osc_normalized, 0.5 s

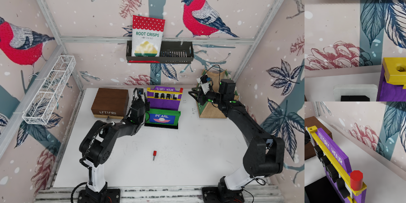R 458 -176 284, 63 71 -31, 75 -66 0, 29. L 501 98 194, 98 -11 -15, -11 -99 1, 23. Camera -128 72 919, 63 -3 -78, -2 -100 2

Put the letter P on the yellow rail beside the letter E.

[0.000, 0.000, 0.000, 0.000, 0.000, 0.000, 0.36, 0.000, -0.045, -0.004, 0.000, 0.000, 0.000, 1.00]
